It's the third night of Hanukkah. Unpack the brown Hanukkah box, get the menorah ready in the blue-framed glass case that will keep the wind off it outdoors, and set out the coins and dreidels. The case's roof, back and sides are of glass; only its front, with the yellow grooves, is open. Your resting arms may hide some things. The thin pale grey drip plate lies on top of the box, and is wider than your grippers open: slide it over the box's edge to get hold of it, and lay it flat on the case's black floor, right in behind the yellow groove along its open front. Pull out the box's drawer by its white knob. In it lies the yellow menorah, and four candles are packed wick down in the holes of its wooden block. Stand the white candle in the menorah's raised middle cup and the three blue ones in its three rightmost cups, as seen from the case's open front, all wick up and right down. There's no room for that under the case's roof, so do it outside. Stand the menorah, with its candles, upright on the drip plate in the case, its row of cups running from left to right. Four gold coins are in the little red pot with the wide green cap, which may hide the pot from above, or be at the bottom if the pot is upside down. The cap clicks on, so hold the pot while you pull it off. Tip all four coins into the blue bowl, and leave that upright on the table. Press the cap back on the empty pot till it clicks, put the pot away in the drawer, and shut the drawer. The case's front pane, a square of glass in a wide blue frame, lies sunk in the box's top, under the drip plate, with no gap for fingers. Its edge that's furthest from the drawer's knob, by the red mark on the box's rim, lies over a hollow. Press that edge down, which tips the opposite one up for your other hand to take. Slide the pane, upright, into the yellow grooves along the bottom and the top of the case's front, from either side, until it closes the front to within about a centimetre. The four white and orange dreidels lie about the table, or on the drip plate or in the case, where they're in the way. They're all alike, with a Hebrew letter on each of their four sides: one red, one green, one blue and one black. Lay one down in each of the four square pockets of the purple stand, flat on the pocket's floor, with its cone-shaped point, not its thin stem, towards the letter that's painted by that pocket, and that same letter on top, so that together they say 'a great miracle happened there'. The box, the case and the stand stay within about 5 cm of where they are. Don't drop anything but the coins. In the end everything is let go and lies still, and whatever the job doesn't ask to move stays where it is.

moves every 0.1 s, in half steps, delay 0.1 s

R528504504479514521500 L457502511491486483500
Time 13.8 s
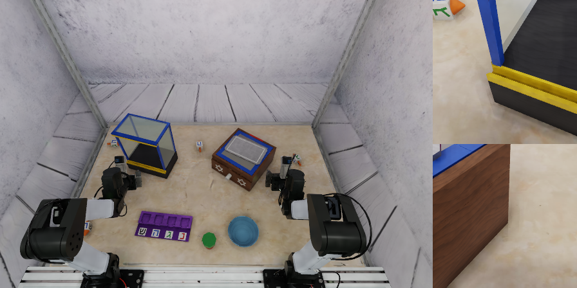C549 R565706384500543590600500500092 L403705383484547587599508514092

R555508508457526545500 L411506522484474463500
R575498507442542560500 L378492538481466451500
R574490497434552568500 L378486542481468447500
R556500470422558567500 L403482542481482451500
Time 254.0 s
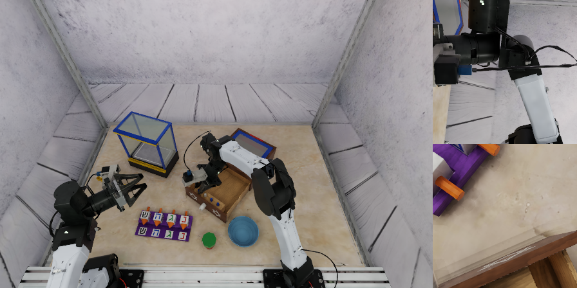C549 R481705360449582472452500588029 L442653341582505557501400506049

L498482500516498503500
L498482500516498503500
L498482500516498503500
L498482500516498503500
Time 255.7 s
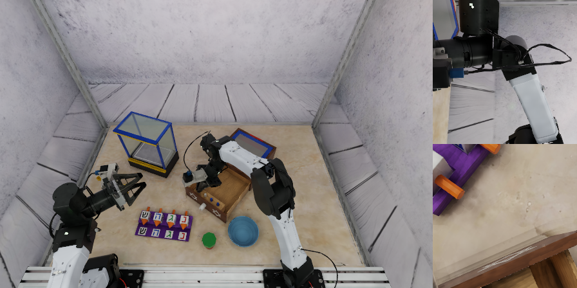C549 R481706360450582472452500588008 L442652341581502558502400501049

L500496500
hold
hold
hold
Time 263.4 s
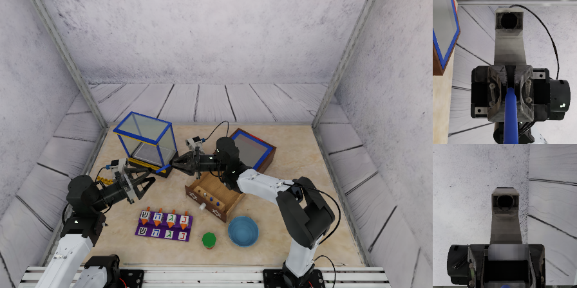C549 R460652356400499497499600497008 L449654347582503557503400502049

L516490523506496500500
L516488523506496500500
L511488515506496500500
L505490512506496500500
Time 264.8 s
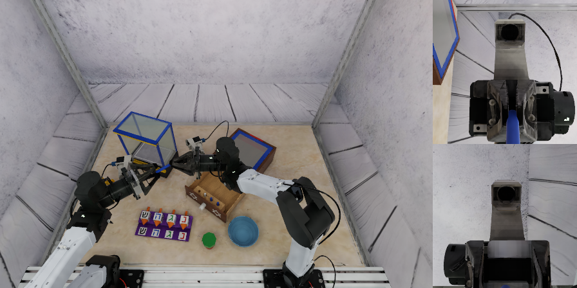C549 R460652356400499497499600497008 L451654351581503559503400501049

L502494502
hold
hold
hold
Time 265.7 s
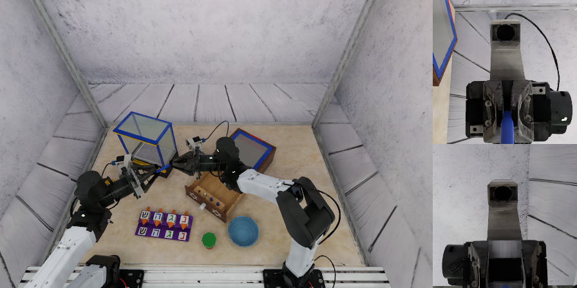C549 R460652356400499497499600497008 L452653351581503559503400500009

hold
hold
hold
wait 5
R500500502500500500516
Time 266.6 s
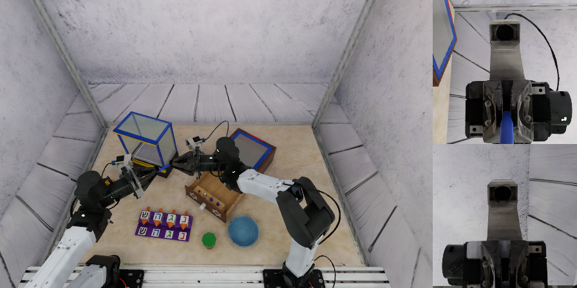C549 R460652356400499497499600497008 L452653351581502559503400500008

R500500500500500500516
R500500502500500500511
hold
hold
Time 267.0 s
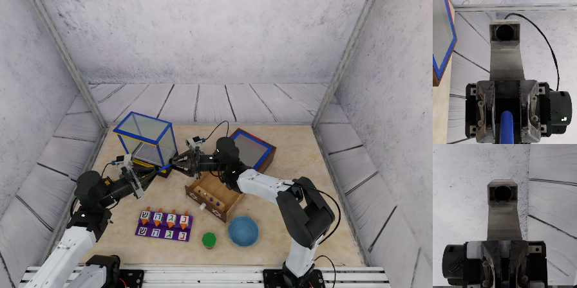C549 R460652356400499497499600497024 L452653351581502559503400500008

hold
R508496501
R516490501
R536480502 L469512510471490520500
R556474502502500498500 L437524522444478540500
R523516509530498496500 L412526528420470557500
R475564512558496494500 L401550520402466565500
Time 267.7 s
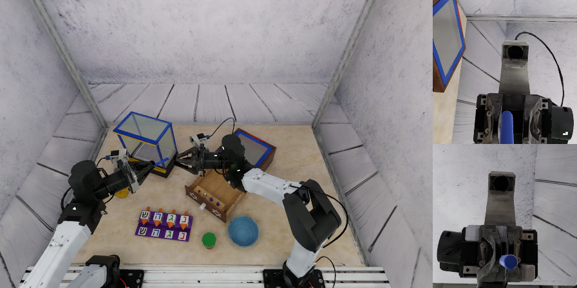C549 R467646358400496500496600503024 L445645356574517565513401511008

R427616515579492489500 L398582505384466570500
R401644518593492488500 L387596493372462572500
R395640523604494491500 L378614480371460577500
R398624527614494495500 L375626462373462576500
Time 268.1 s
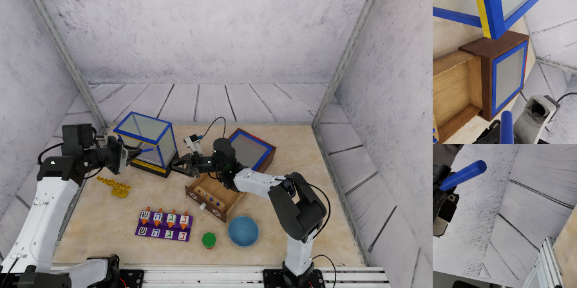C549 R455665358400504493501592540024 L432647367549565558533425557008

R398614531620496498500 L382656446382464570500
R398616533622498498500 L394670439392468563500
R429590525588500498500 L408672440407472556500
R461562517554502496500 L417660455423476549500
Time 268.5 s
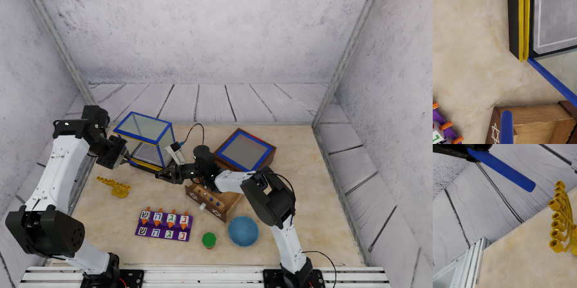C549 R440681361401508491498558582024 L417670367516596522537474589008

R487532513528504498500 L443610460446484534500
R493518512514504499500 L465564462465490520500
R493518510506502498500 L480524467481494511500
R493520509 L488512467484494507500
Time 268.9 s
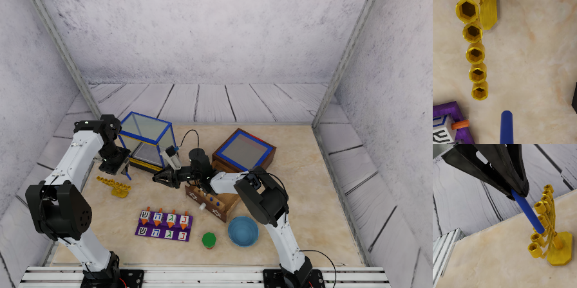C549 R440683361401509493498548588024 L411682366503600506534493594008

R493520509 L492512466484496505500
R493522509 L494512466484496505500
R493522509 L494512466484498503500
R495522508 L494512466484498503500
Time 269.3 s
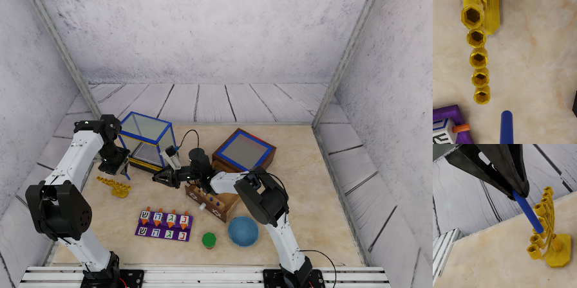C549 R439682361401509493498546589024 L411682366502600506533493594008

R495522508 L494512466486498503500
R495524508 L494512466486498503500
R495524508 L496512466484498503500
R495524508 L496512466484498503500
R495524508 L496510466484498503500
R495524508 L496510466484498503500
R494524506 L496510466484498501500
R496526506496502496500 L496512466484498501500
R498522504 L496510466484498501500
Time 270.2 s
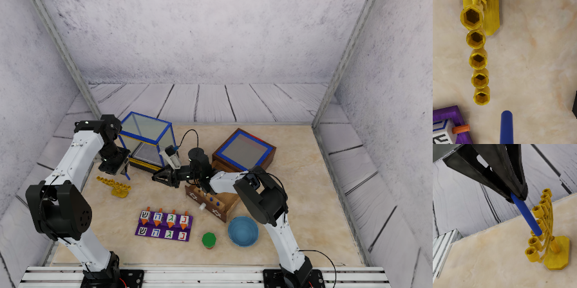C549 R439683362401509493498546589024 L411682366502600506533493594008

R498514502 L496510466484498501500
R498512502 L496510466484498501500
R498512502 L496510466484498501500
R498510500 L496510466484498501500
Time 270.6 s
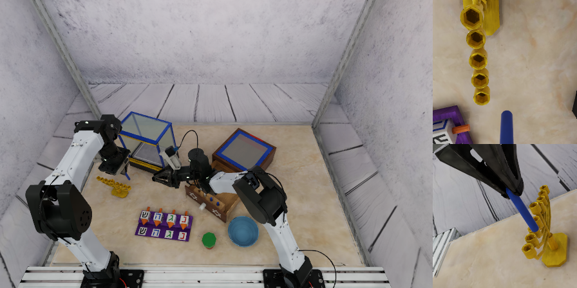C549 R439684362401509494499547588024 L411682366502600506533494594008

R500508500 L496510468486498501500
R500506500 L494510472488498503500
R500506500 L497508480492498503500
R500506500 L495504488
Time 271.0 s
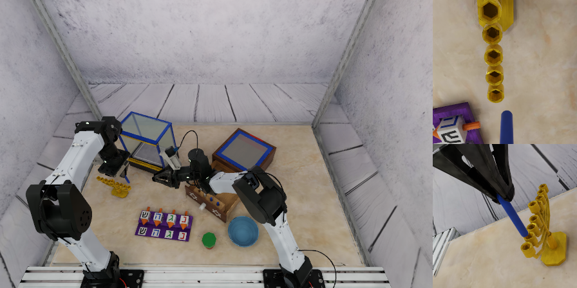C549 R439684362401509494499547588024 L411683364501600502533498594008

R500506500 L495502490
R500506500 L497502490
R500506500 L497502490
R500506500 L497502490
R500506500 L497502490
R500504500 L497502490
L497500492
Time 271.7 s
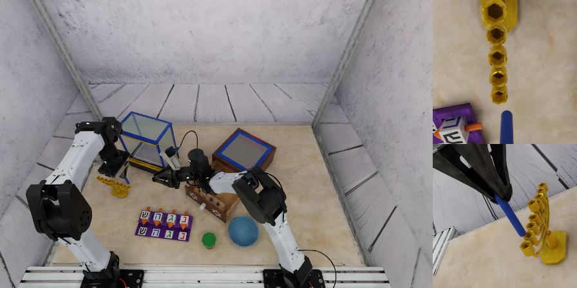C549 R439685362401510494499547588024 L410684363501600501532499595008

L498498494
L498496496
L500496498
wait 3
L496502498
L492508499
L490512501
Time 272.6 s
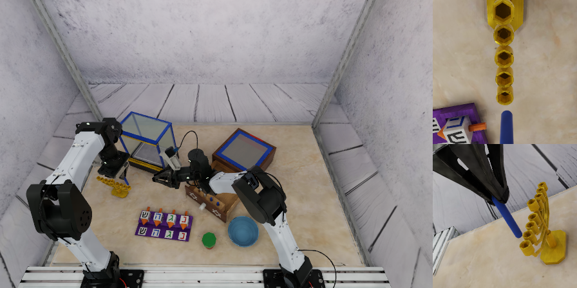C549 R439685362401510494499547588024 L410685362501600499532501595008

L492512505
L493508510
L493508510506502500500
L495506510506502500500
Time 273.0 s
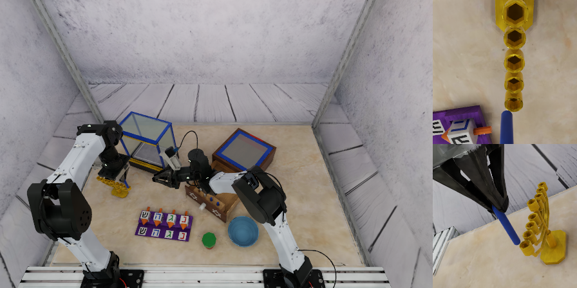C549 R439685362401510494499547588024 L410687361501600497532503595008

L495506510506502500500
L497504510506502500500
L497502510506502500500
L497500510506502500500
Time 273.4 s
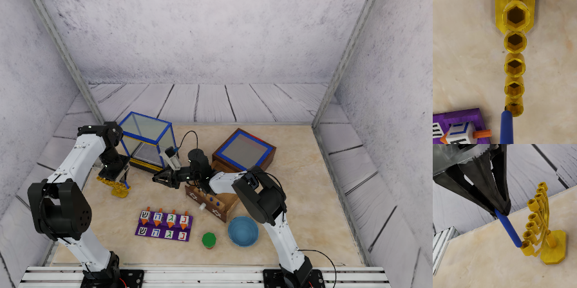C549 R439685362401510494499547588024 L410688361501600497531503595008

L497498510506502500500
L497498510506502500500
L497498508506502500500
L498498506
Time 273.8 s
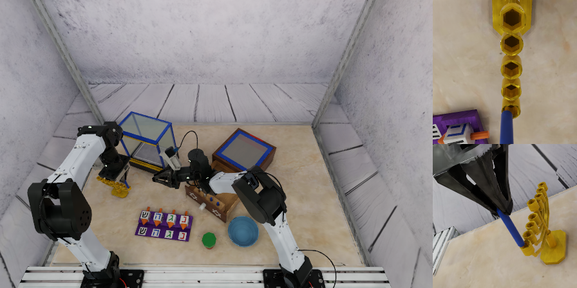C549 R439685362401510494499547588024 L410688362501600498531502595008

L498498506
L498496506
L498496506
L498496504
L498496504
L498496504
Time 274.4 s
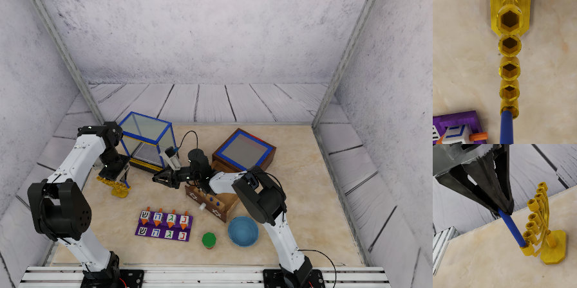C549 R439685362401510494499547588024 L410688362501600499531501595008

L498496504
L498498504
L498498504
L498498504
L498498504
L498498504
L500498504
hold
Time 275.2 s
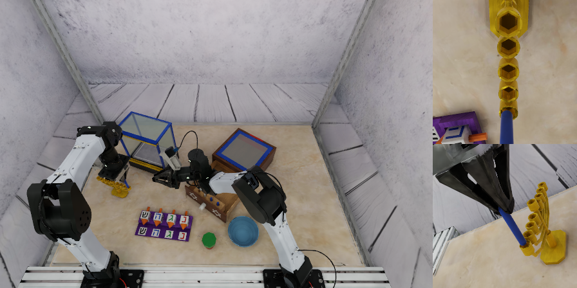C549 R439685362401510494499547588024 L409688362501600499532500595008

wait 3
L500500502
L500502502
L500506500
L502508500
L502508500
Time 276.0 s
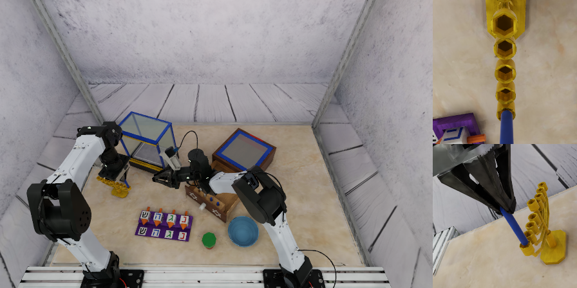C549 R439685362401510494499547588024 L409689362501600500532500595008

L502506502
L502506502
L502504502
L500504502
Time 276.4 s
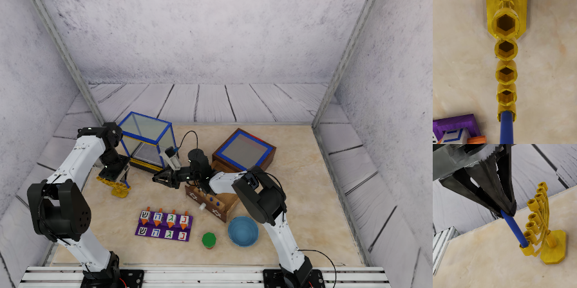C549 R439685362401510494499547588024 L409689362501600500532500595008

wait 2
L500504502
L500508500
L500506500
L500504500
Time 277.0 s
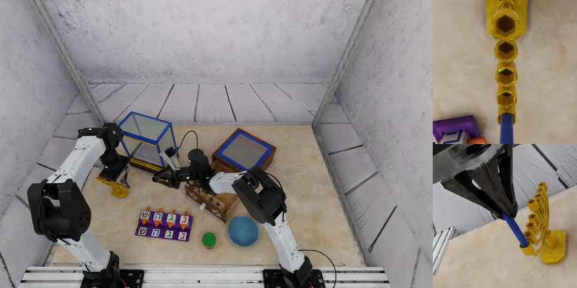C549 R439685362401510494499547588024 L409690362501600500532500595008

hold
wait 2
R546500495513488485500 L500502500
R590500490526474472500 L500504500
R631494483537462459500 L500508500
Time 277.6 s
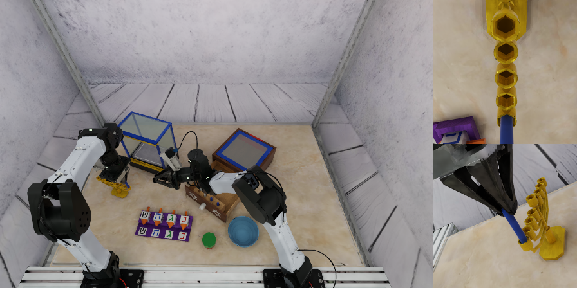C549 R442689362402517491500546589024 L409690362501600500532500595008

R651472480547454459500 L500508500
R652466464549446459500 L500506500
R653478448547440455500
R664494433541438449500 L500502502500500500510
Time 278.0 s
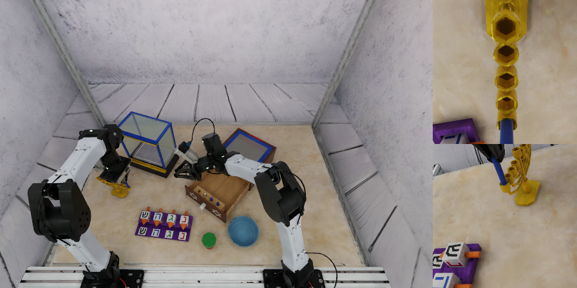C549 R462686367409539484494524597024 L409691362501600500532500595008

R682494430541436445500 L500502502500500500510
R696490435544436441500 L500494500500500500507
R704490437544436439500 L500484500
R686496430538438441500 L500462498
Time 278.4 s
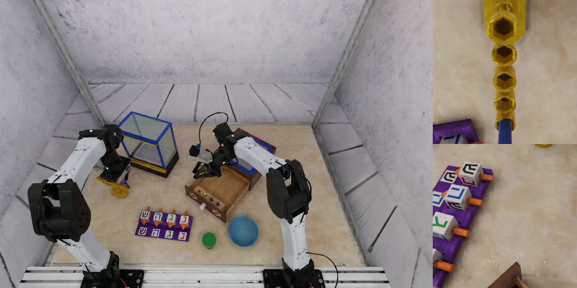C549 R485686366426564478476505597024 L409691362501600501532499595017

R659500425531440446500 L500438498
R592512428520454465500 L505424492506504494533
R536526434513468479500 L511424481511508487533
R511520447503480490500 L533430458534518468517
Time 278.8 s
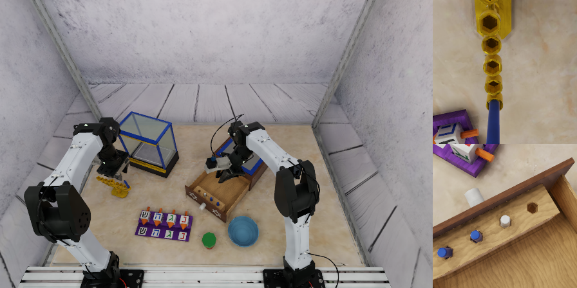C549 R502690359447581474457501590024 L409682363502600506533494594050

R498504464502488496500 L553428446559528450500
R497482484504492502500 L570428439578536439500
R501480486 L579424457590542432500
R503478482 L586424472596548430500
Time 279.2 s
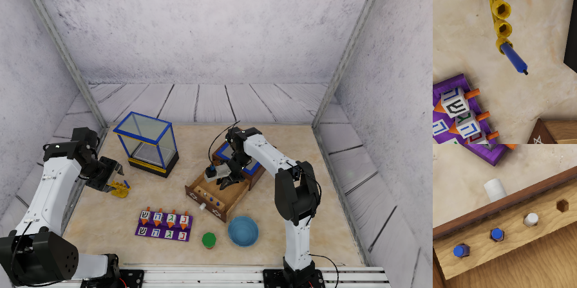C549 R502694357450583473453500588024 L414672349526590535536457583050

R503478480 L589420478600552429500
R503478480 L591412474604554429500
R503478480 L592400466608554429500
R503478480 L592394464608554431500
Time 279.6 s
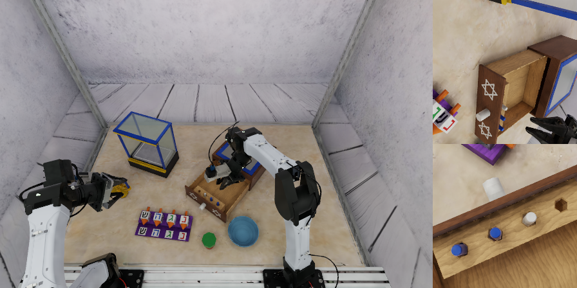C549 R502694357450583473453500588024 L424665342558553562525416549050

R503478480 L590390460604554435500
R503478480 L590402490579544453500
R503478480 L591408516556534470500
R501480482 L574424521539526481500
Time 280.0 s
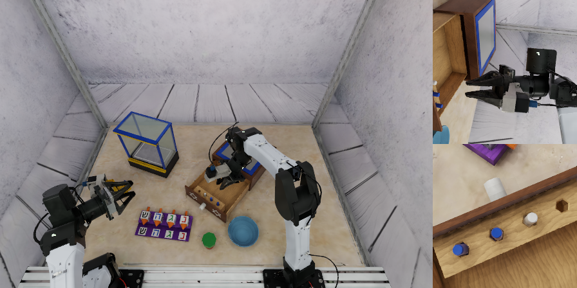C549 R502693357450583473452500588024 L436659339577514563508401512050

R501486486 L545436517527512488500
R497494490 L507442520521498491500
R495498492 L495458514516494495500
R496498494 L499472508510498497500
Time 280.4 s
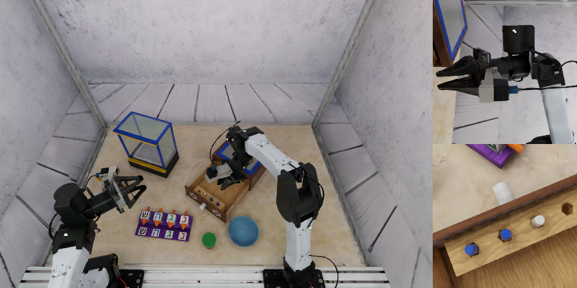C549 R503691355451583473451500587024 L442653340581504558504400502050

R496498494 L500482506508500497500
R496498494 L502484504506502500500
R496498494 L502486502506502500500
R496498494 L502486502506502500500
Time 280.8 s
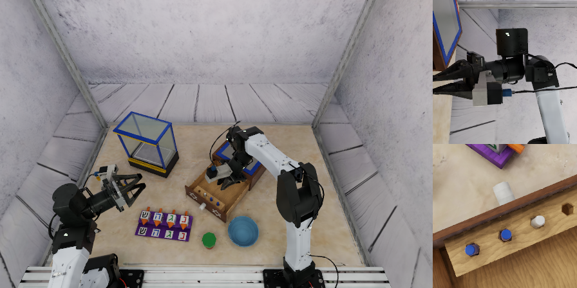C549 R503691355451583473451500587024 L442653340581503559503400502050

R496498494 L502486502506502500500
R496498496 L502486502506502500500
R498498496 L502486502506502500500
L502486502506502500500
L502488502
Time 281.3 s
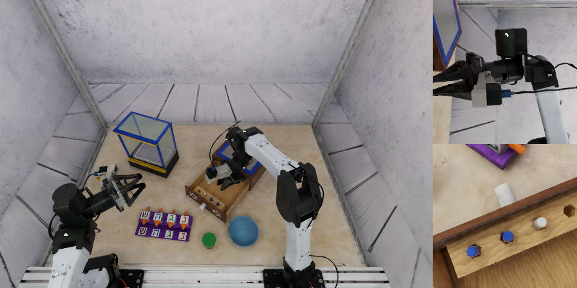C549 R503691355451583472451500587024 L442652340581503559503400501050

L502492502
L502496502
hold
hold
